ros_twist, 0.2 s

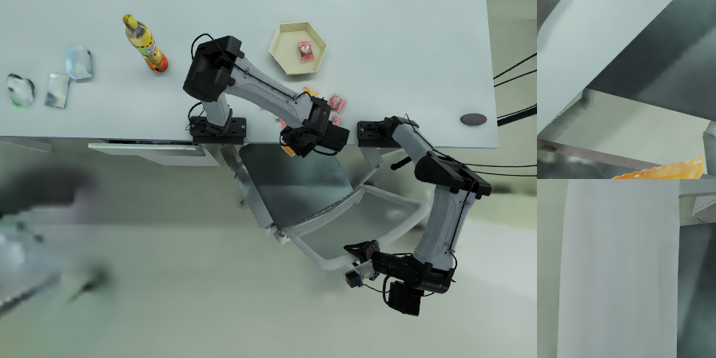R -431 -123 110, 6 51 -86, 92 31 25, 35. L -80 53 103, 0 1 -100, -71 -70 -1, 30. Camera -254 200 850, 8 -8 -99, 0 -100 8

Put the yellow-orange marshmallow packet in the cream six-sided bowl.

right_twist: {linear: {x: 0.029, y: 0.034, z: 0.000}, angular: {x: 0.00, y: 0.00, z: -0.06}}
right_gripper: {position: 0.000}
left_twist: {linear: {x: 0.129, y: -0.006, z: 0.011}, angular: {x: 0.00, y: -0.01, z: 0.41}}
left_gripper: {position: 0.028}
